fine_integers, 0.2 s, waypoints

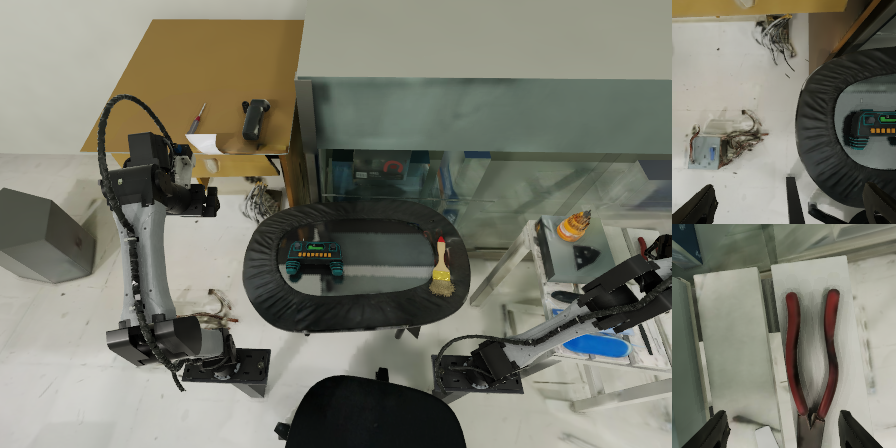R 226 -709 218, 42 -8 -90, -21 -98 -1, 67. L 274 353 312, 47 0 -88, 1 -100 1, 93. Camera -191 14 977, 54 3 -84, 4 -100 -2
22574,-70864,21760,30126,-3162,6830,6741,27398,35278,31159,30386,265,7664,9311

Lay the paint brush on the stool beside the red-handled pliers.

21485,-62588,23608,30223,-2937,6690,6814,27384,35276,31163,30385,269,7664,9320
